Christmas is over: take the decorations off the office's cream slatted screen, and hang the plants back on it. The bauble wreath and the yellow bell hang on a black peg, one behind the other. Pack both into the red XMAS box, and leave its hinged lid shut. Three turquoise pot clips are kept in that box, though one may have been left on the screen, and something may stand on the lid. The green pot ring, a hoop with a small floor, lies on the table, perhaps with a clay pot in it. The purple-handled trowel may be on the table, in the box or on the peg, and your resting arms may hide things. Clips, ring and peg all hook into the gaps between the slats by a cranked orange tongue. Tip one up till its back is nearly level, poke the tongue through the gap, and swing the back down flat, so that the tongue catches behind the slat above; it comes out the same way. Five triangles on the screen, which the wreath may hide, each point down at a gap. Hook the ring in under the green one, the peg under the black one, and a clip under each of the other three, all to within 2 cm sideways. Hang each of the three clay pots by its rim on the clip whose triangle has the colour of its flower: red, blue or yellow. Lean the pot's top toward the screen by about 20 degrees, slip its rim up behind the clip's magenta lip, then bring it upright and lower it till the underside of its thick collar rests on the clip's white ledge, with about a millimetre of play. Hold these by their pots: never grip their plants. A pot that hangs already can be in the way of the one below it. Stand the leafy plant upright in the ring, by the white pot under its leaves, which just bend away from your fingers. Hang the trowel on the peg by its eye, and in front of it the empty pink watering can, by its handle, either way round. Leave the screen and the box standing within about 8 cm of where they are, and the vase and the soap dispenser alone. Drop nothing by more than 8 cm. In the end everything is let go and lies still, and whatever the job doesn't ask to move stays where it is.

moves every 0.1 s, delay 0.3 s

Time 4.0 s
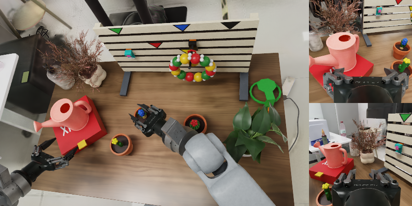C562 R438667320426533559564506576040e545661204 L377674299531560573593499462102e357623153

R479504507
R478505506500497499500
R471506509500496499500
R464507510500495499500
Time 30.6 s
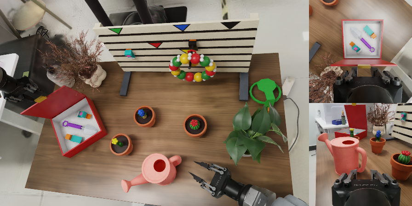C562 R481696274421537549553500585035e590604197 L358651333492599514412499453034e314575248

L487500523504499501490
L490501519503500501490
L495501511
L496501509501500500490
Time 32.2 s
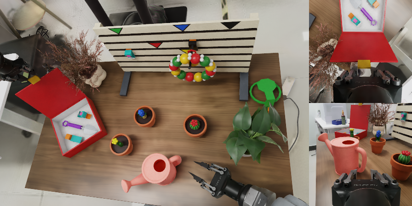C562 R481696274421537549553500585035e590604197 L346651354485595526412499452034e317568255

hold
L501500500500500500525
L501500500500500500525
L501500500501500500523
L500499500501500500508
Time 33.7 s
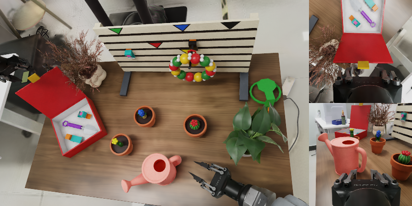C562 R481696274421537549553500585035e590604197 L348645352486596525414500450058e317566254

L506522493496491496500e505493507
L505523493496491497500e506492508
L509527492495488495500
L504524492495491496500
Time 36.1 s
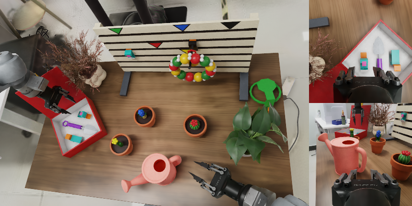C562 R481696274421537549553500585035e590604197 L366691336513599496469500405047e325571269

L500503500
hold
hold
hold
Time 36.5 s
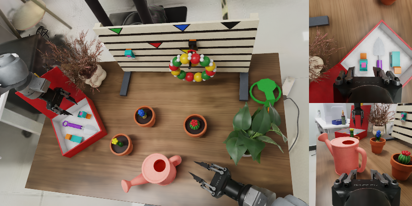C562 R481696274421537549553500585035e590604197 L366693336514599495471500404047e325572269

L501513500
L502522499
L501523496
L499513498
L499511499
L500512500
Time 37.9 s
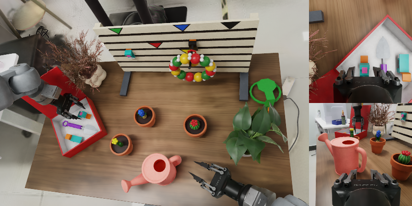C562 R481696274421537549553500585035e590604197 L368706335514599496471500404047e328575274

L499502499499500500460
L498501500500500501464
L499501499500500501476
L499501499500500500476
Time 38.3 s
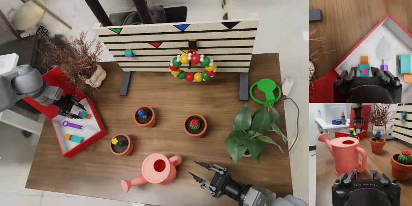C562 R481696274421537549553500585035e590604197 L368708335514599495471500404031e328576275

L499501499500500500476
hold
hold
hold
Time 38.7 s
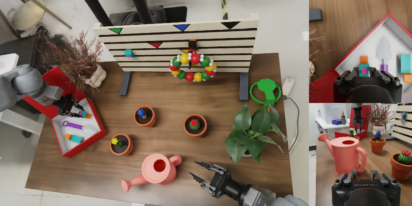C562 R481696274421537549553500585035e590604197 L368708335514599496471500404026e328576274

L499477499
L500453499
L513451508502493497490
L523462509502488494490
L529477507502485493490
L534484511503483493490
L537490510502484494490
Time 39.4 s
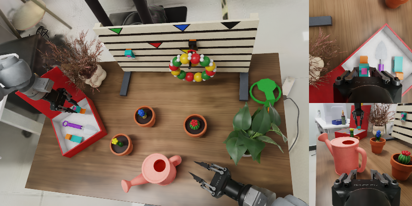C562 R481696274421537549553500585035e590604197 L370694336516599497479501402026e325572269

L537493510502485494490e500509502
L525496506501491496490e500508501
L526496505501490496490
L531495509502486495490
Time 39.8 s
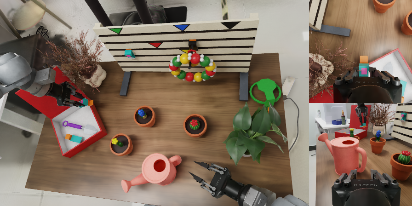C562 R481696274421537549553500585035e590604197 L383688341524597506504505400026e324572268

L528495505501491496490
L527496506501490497490
L533495509502486496490
L529495505501491496490
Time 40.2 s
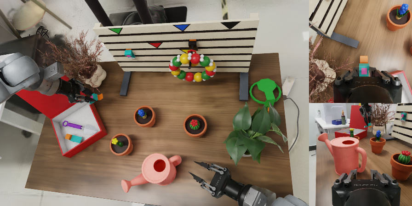C562 R481696274421537549553500585035e590604197 L394687344528595512521506402026e324575269

L528495504501491496490e508495510
L532494508501486496490e512493514
L523495504501492498490
L523493505501492498490
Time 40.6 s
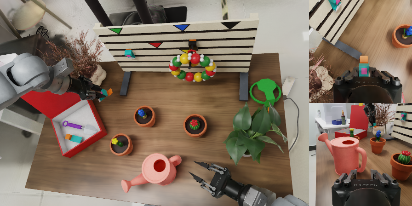C562 R481696274421537549553500585035e590604197 L404685347531593519538506408026e326577272

L529493507501487497490e516488516
L537490507501486497490
L535489508501485497490
L524493504500492498490e516490513
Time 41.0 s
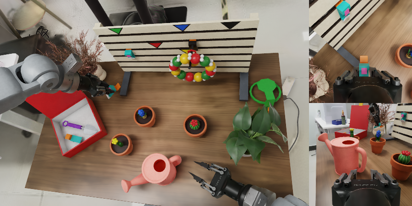C562 R481696274421537549553500585035e590604197 L414684350530592525554505416026e330574277

L525492503500492498490e520486515
L527489508500486499490
L526489505500491499490
L527488504500490499490
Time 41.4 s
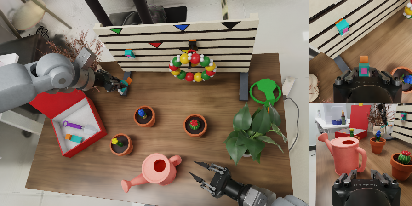C562 R481696274421537549553500585035e590604197 L426681352528591531568503427026e337571284

L528488506499485499490e534479518
L529487505499490499490e533475515
L522485509500489501490
L524485508498485500490
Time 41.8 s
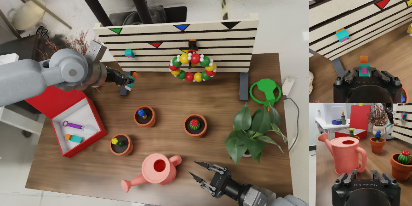C562 R481696274421537549553500585035e590604197 L436677354523591534581501441026e346568290

L526485506499490499490
L520486508500490500490e525488507
L517487506498489500490e525489507
L519485506499491500490
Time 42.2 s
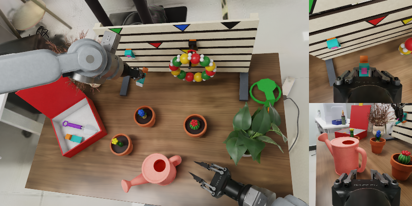C562 R481696274421537549553500585035e590604197 L447673355517592534590500455026e359562296

L512488508500492500490
L518486505498489500490
L523483505496484501490e524514510
L519485506498490500490e514515508
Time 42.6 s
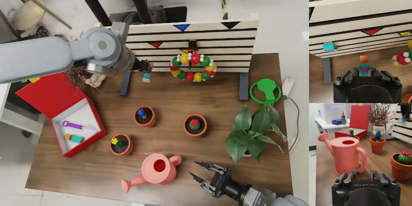C562 R481696274421537549553500585035e590604197 L453669357511593534595500468026e368559299

L508495503499496498490
L499499503
hold
hold
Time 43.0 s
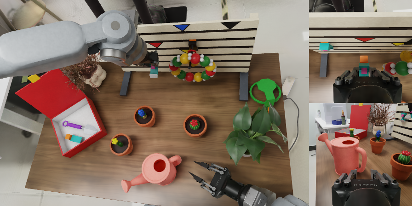C562 R481696274421537549553500585035e590604197 L459665358506595531598500483026e375562302

L501499501
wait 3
L503498511502501499490
L504497522504501499490
L503498521e499520504
L503500515e498525505
L502500511
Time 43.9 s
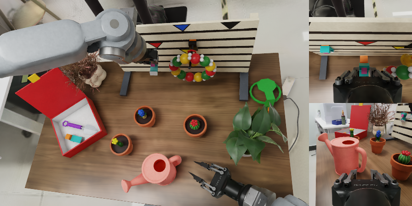C562 R481696274421537549553500585035e590604197 L459664361507594533599499483026e375563302

L502497513
L503496513
L503496512501500500490e500515502
L501498508507500498490e489519500
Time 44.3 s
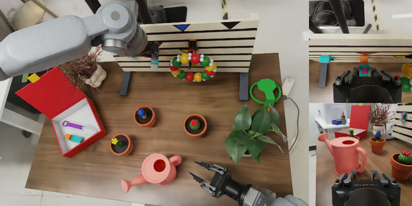C562 R481696274421537549553500585035e590604197 L460664367507594534599499483026e375569304

L501501503512500497490
L500502499515501498490
L502501498515501498490
L502501498515501497490e487512497
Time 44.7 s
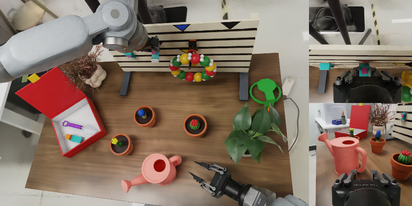C562 R481696274421537549553500585035e590604197 L461663371508591541599499483026e374574304

L502502499515501497490e488514497
L501501498514501497490
L501501498514501497490
L501501499515501497490
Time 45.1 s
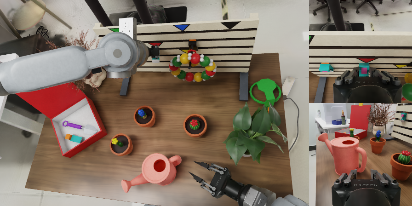C562 R481696274421537549553500585035e590604197 L461664372510580560599500483026e369577303

L501502499515501498490
L501502499515500498490
L501502499514500498490
L501502499513501498490
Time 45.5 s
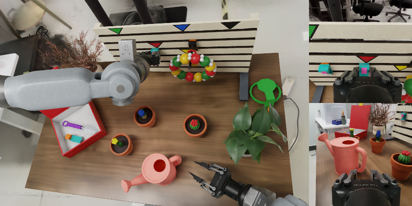C562 R481696274421537549553500585035e590604197 L461664372514564575598499483026e366582302

L501502500513501498490
L501502500512500498490
L501502500512500498490
L501502500511500498490
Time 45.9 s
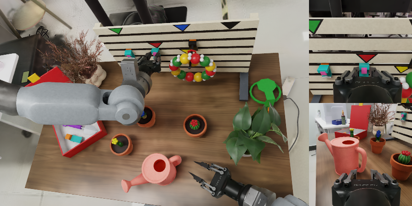C562 R481696274421537549553500585035e590604197 L461665373515547587598500483026e368587303

L501502500510500498490e504521498
L501503501510500499490e501525497
L500503501510500498490
L499503501510500498490
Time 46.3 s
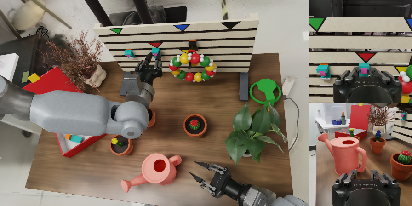C562 R481696274421537549553500585035e590604197 L461665373516532593599500483026e371592303

L499504500509500499490
L499505500509500499490e496534490
L500505501510500499490e492540486
L496506501505499499490
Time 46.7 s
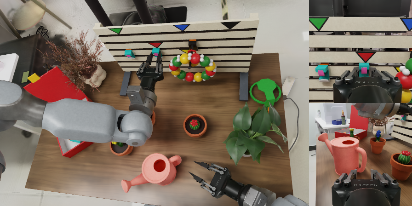C562 R481696274421537549553500585035e590604197 L462665373517516597598500482026e373602302

L497504501
hold
hold
hold
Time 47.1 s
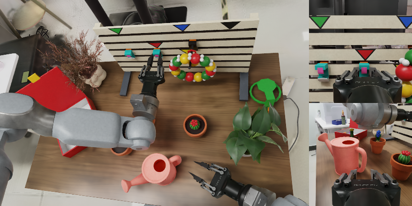C562 R481696274421537549553500585035e590604197 L462667373518506598598501482026e372612299

L500500500500500500520
L500500500500500500520
L500500500500500500518e494510494
L500500500500500500506e494510494
L499502500
hold
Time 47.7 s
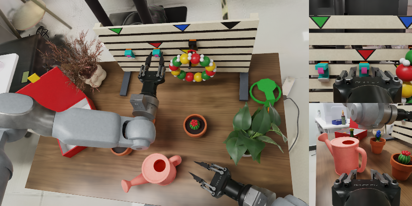C562 R481696274421537549553500585035e590604197 L462666373518506598598500482042e372612299

hold
hold
hold
hold
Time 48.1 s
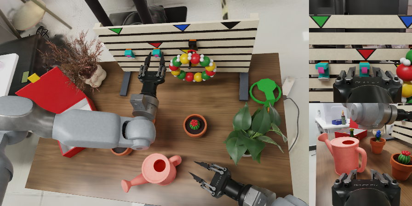C562 R481696274421537549553500585035e590604197 L461667373517506598598500482044e371614298

hold
hold
hold
R501486496499499499500 L497500488
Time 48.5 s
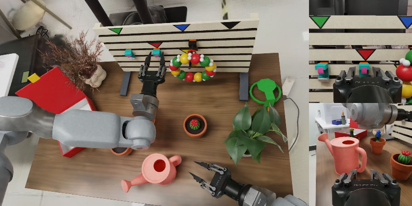C562 R481696274421537549553500585035e590603197 L461667373518506598598500482044e370614297

R502472491498497498500 L494499476500501501500
R502462489498496498500 L494502468e478518484
R501474494499497499500 L496501478e479522482
R503474496499497498500 L491504486497504501500
R506469496499497497500 L489499490497509503500
R506461497500496497500 L483500490497510505500e459485485
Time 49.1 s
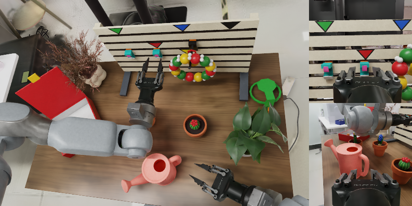C562 R482686271420541545550502587035e591592195 L459666365518505598598502481044e365617294

R503475497499497498500 L492499492498507503500e473494487
R509478504500497497500 L489501492498506503500
R516475508500497497500 L487502490497510504500
R521469513501497496500 L478502492497510506500
